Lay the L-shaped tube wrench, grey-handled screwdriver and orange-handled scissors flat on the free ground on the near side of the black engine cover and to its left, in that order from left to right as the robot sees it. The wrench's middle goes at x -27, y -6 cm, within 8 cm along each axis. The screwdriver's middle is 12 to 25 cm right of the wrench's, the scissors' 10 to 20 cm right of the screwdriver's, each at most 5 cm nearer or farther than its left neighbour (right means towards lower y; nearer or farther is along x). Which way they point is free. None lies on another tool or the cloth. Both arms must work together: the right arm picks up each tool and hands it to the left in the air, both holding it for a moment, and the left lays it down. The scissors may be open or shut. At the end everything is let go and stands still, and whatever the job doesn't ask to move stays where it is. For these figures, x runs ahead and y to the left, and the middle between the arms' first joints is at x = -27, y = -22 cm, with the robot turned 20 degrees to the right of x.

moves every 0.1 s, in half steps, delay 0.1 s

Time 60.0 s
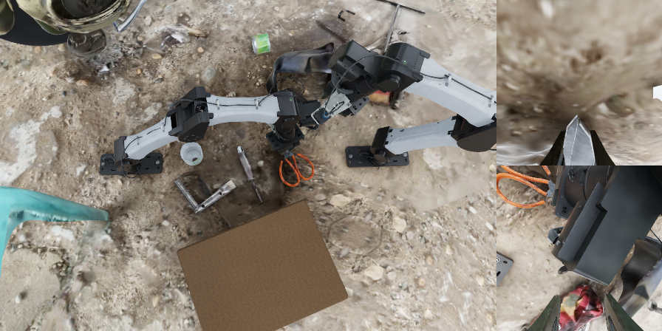C575 R553703346470594514436469570043 L529755328509597477590501543023

R504516500 L499512494
R502510500 L499512494
R500504498 L498512496
L498512496
L499512494
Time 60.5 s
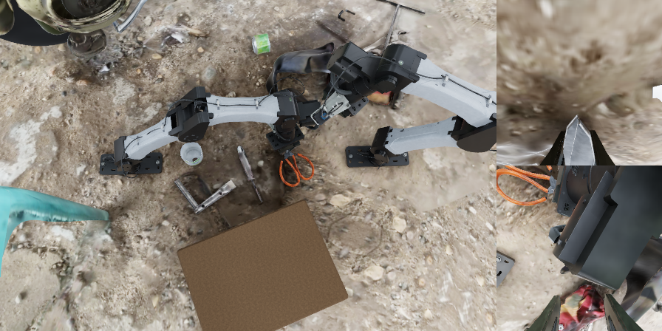C575 R554705346471595513436471571043 L529755328509597477590501543023

L499512494
L498512496
L499512494
L499512494
L499512494
L498512496
L499512494
L498506496500500504526
L498500496500500504526
L500500496500500502522
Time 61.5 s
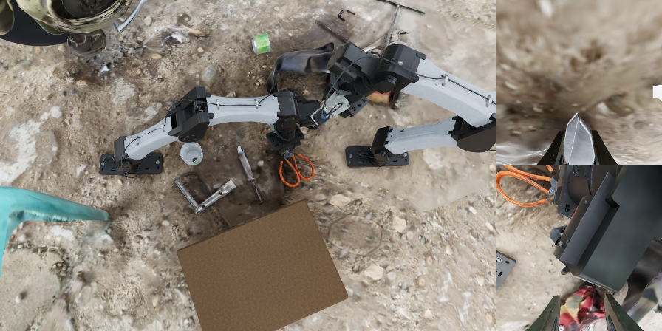C575 R554705346471595513436471571043 L529755327509597477590502543045

hold
L490474497502504498500
L480446496502506496500
L480448496502506496500
L486450496503504494500
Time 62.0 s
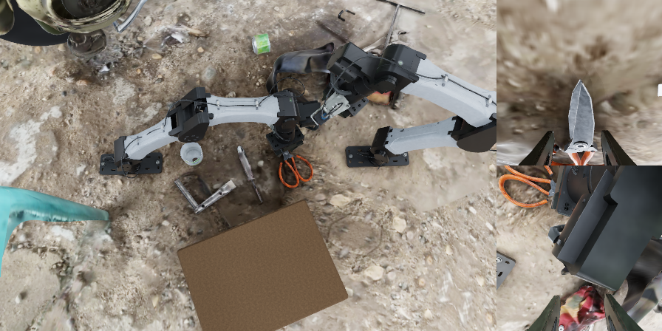C575 R554705346471595513436471571043 L527754327507597476591503542046

L496450500503504492500
L498450502503504490500
L500450502503504490500
L500450502503504490500
L502450502503504490500
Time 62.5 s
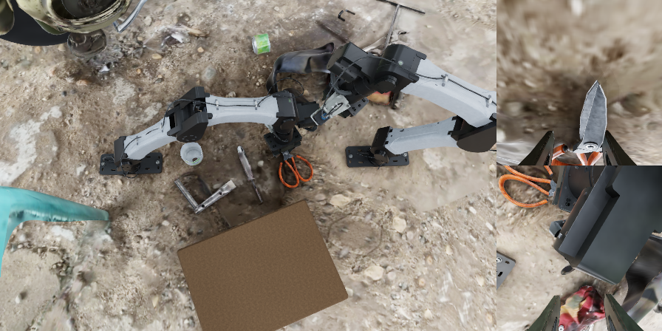C575 R554705346471595513436471571043 L526754327507597476591504542046

L502450502503504490500
L502450502503504490500
L502450502503504490500
L502450502503504490500
L502456502503504490500
L502470502503502494500
L498490502
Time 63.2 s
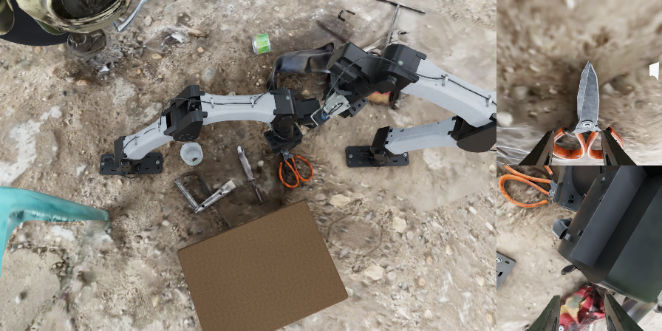C575 R554705346471595513436471571043 L527748327511597477591499541046

L498504502
L500506502
L500504502
L502504502
L502504502
L502504502
L502504502
L502504502
L502504502
L502506502
L502506502
R527496513500514500500 L502504500
R553492526500528500500 L502504500
R573490534500538500500 L483490494502504496500
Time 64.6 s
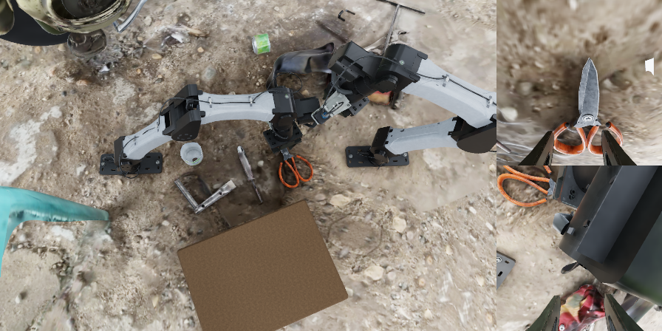C575 R559704349472595515443470576043 L526748327510597477591500541046

R573490534500540500500 L463474488505508494500
R565494531500536498500 L442448481509516493500
R557496527498532498500 L436426481511520489500
R536500516498520496500 L432418482513524487500
R517500506498508498500 L429422484517526490500
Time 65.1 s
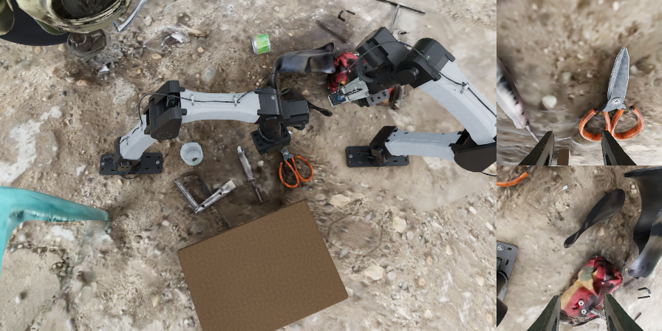C575 R570702354475594522462469587043 L514737323511597480595495532046

R506502499 L433432486517526494500
R506502499 L437442489519524496500
R506502499 L444452494516522498500
R504502498 L450458496516520500500
R504502498 L470478501512514501500
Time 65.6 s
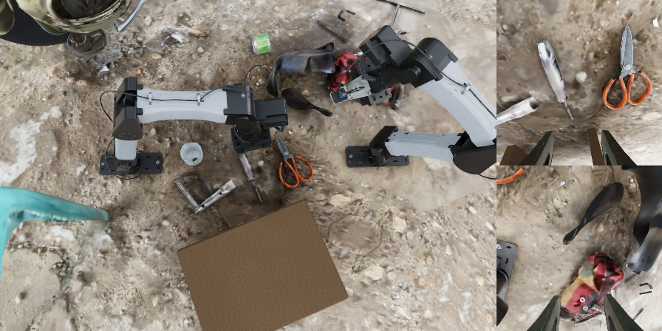C575 R570702355475594523462469587043 L502722319514598487598488516046

R504502496 L485496504508508501500
R504502496 L493510505504502502500
R504502498 L496512504
R504502498 L496508504
R504502496 L498508504
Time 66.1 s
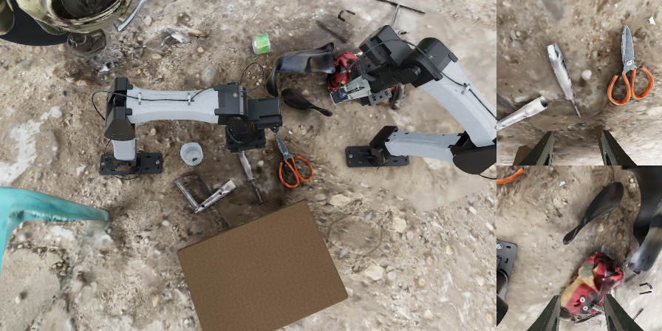C575 R570702355475594523462469587043 L500721319514598489598487513046

R504502496 L498508504
R504502496 L498508504
R504502496 L496508504
R504502498 L496508504
L498506504
L498504504
L500504502
L500504502
L500504502
L500504502
L500504502
L500504502
L500504502
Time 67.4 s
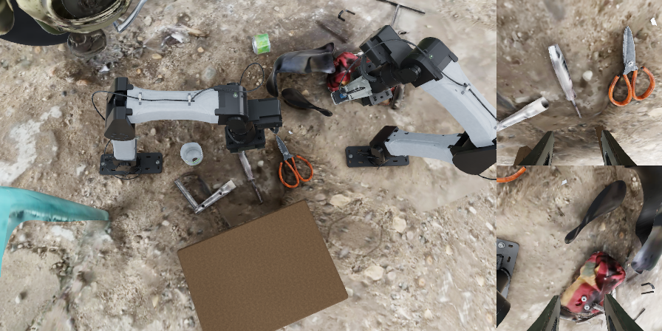C575 R571702354476595522462470588043 L500721320514599490598488513046

L500504502
L500504502
L500504502
L500504502
L498504500
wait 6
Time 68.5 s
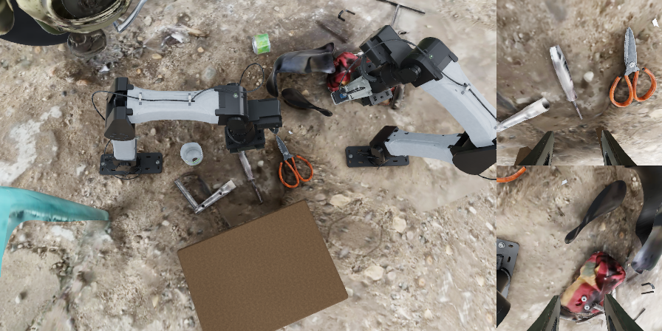C575 R571702354476595522462470588043 L500721320513599490598488513046

hold
hold
hold
hold
hold
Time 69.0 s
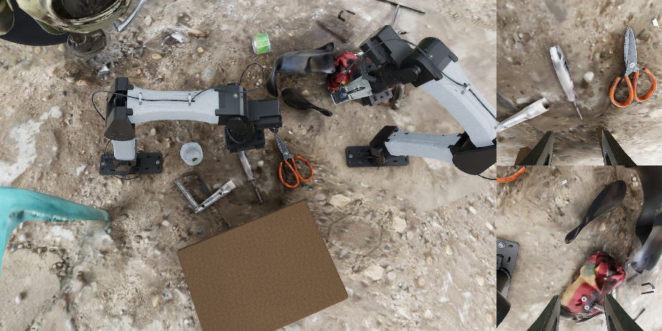C575 R571702354476595522462470588043 L500721320513599490598488513046

hold
hold
hold
hold
hold
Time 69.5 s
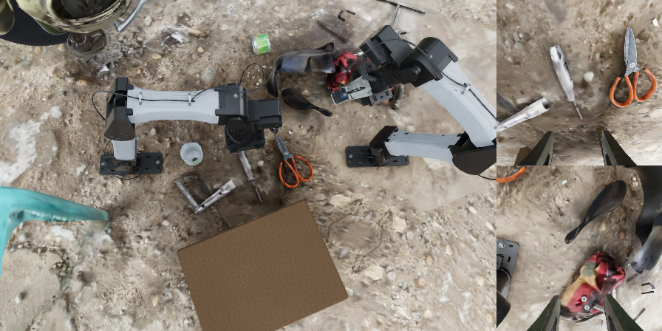C575 R571702354476595522462470588043 L500721320513599490598488513046

done
